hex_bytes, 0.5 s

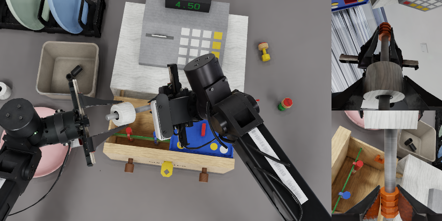R -13 677 204, -66 73 20, -16 -39 91, 20. L -81 627 171, 96 9 27, -23 -28 93, 44. Camera 907, 2 96 28, 100 -2 0

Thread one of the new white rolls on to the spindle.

80D7FF80480580B7FEFFF8137FC8208048047F8450
